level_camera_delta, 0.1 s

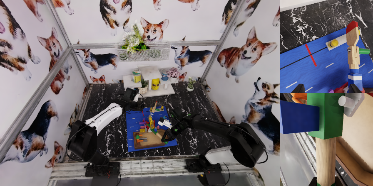R 140 767 284, -66 69 -29, 52 70 49, 17. L -11 692 492, 44 76 48, 89 -32 -32, 55. Camera 863, -1 75 66, 100 2 0

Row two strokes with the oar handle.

R499498499499500501497 L500500500500500500499
